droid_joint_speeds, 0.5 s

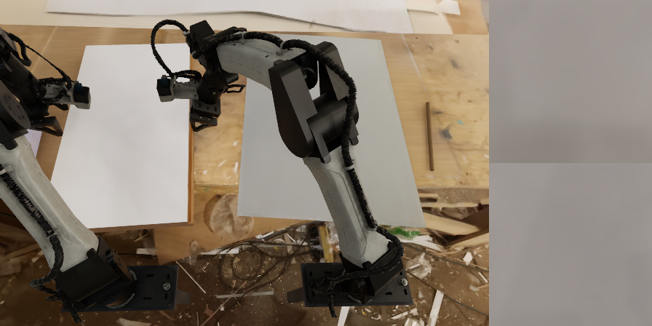R joints 33 140 115 -51 -22 -58, 407 111 28, -1 44 -90, 100 6 1, 75. L joints 30 135 111 -69 4 114, 388 444 39, 0 -9 -100, -99 -11 1, 77. Camera -41 4 618, 46 -3 -89, -2 -100 2

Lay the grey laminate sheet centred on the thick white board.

[-0.03, -0.05, -0.05, -0.02, -0.01, -0.04, 0.19, 0.04, 0.04, 0.13, -0.08, 0.00, 0.03, 0.19]
